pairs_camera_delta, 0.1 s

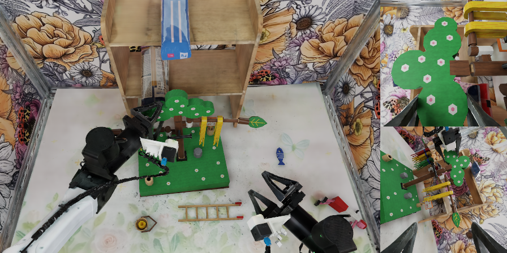R 170 145 696, -67 -64 38, 26 -68 -68, 78. L -80 -35 734, 62 -66 42, -1 53 85, 60. Camera 926, 1 -53 -85

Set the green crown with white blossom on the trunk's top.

R: position x=+0 y=+0 z=+0 grip=-1 | L: position x=-1 y=+0 z=-1 rotation rx=+1.6 ry=+1.3 rz=-1.4 grip=-10
